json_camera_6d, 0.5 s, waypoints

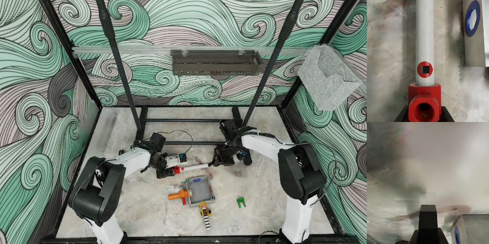R 152 195 868, -41 62 67, 18 77 -61, 14. L -52 228 851, 47 49 74, 18 76 -62, 30. Camera 844, 1 -63 -78
{"right": {"position": [0.152, 0.195, 0.868], "rotation": [0.894, 0.134, 0.427, 0.176, 0.771, -0.612], "gripper": 0.014}, "left": {"position": [-0.052, 0.228, 0.851], "rotation": [0.864, -0.423, -0.272, 0.179, 0.764, -0.620], "gripper": 0.030}}

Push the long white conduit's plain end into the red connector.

{"right": {"position": [0.155, 0.198, 0.869], "rotation": [0.898, 0.138, 0.418, 0.172, 0.764, -0.622], "gripper": 0.000}, "left": {"position": [-0.051, 0.227, 0.852], "rotation": [0.865, -0.420, -0.273, 0.174, 0.764, -0.622], "gripper": 0.000}}
